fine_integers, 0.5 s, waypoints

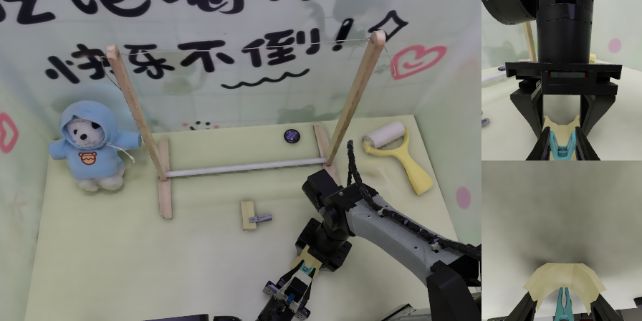R 171 -179 27, -24 23 -94, -65 -76 -3, 54. L 145 -158 60, 76 -65 -9, -65 -76 0, 26. Camera 32 -18 852, 43 -2 -90, -7 -100 -1
17150,-17851,2665,-27851,10139,4606,5388,14532,-15782,5990,19069,-7062,17358,2550

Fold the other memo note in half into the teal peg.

16904,-17865,3223,-27777,10065,4382,4736,14532,-15782,5990,19069,-7062,17358,2414
